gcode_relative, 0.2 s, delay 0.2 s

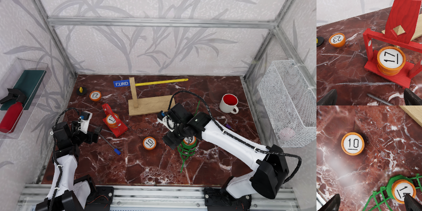R 228 -54 164, 25 31 -92, 78 -63 0, 87. L 287 328 137, 84 -24 -49, -32 -94 -10, 87. Camera -146 6 945, 57 0 -82, 2 -100 1

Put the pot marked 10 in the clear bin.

T1 G91 G1 X-0.3 Y-2.6 Z2.6 A0.1 B-0.2 C-0.5 S87.6
T2 G91 G1 X-4.4 Y-13.9 Z-0.3 A0.4 B0.4 C-1.3 S87.8
